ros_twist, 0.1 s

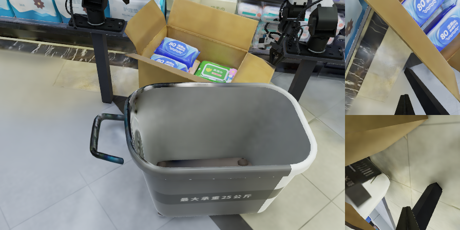R 129 -306 224, -53 33 -78, 49 -63 -60, 0. L 173 328 425, -8 -28 -96, -87 -45 21, 0. Camera -1044 0 1203, 64 6 -76, 14 -99 4

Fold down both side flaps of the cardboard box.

right_twist: {linear: {x: -0.117, y: 0.081, z: -0.046}, angular: {x: 0.18, y: 0.35, z: 0.35}}
right_gripper: {position: 0.000}
left_twist: {linear: {x: -0.027, y: -0.053, z: -0.138}, angular: {x: -0.01, y: 0.08, z: -0.08}}
left_gripper: {position: 0.000}
